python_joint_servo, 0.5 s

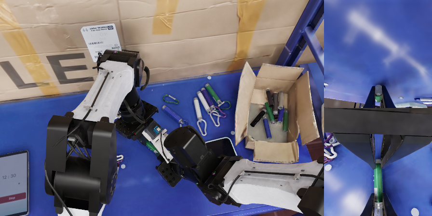R joints 39 99 38 13 3 1, 318 14 14, 56 39 -73, 58 -81 2, 13. L joints -20 138 113 -80 16 -55, 365 49 15, -32 -17 -93, 60 -80 -6, 11. Camera 56 65 748, 47 -9 -88, -20 -98 0
right.servo_j([0.674, 1.725, 0.672, 0.234, 0.049, 0.023])
right.gripper.move(0.013)
left.servo_j([-0.348, 2.404, 1.973, -1.397, 0.281, -0.966])
left.gripper.move(0.011)

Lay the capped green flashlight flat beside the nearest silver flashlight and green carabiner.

right.servo_j([0.674, 1.723, 0.672, 0.229, 0.051, 0.025])
right.gripper.move(0.000)
left.servo_j([-0.343, 2.405, 1.976, -1.397, 0.274, -0.966])
left.gripper.move(0.000)
